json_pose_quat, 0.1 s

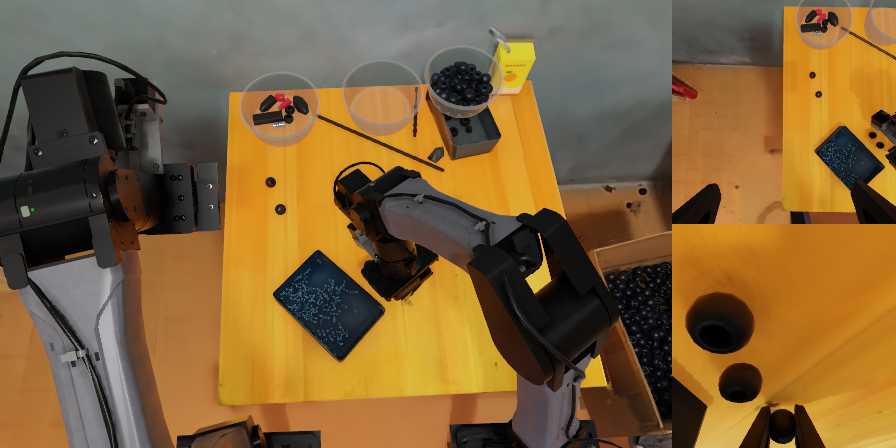R 246 -49 18, -18 -21 -96, 61 -79 6, 18. L 275 246 317, 48 2 -88, 2 -100 -1, 92. Camera 8 59 834, 40 0 -92, -4 -100 -2
{"right": {"position": [0.246, -0.049, 0.018], "rotation": [0.072, 0.939, 0.314, -0.118], "gripper": 0.018}, "left": {"position": [0.275, 0.246, 0.317], "rotation": [0.006, -0.968, -0.010, -0.249], "gripper": 0.092}}

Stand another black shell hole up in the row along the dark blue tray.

{"right": {"position": [0.240, -0.039, 0.024], "rotation": [0.047, 0.938, 0.319, -0.129], "gripper": 0.013}}
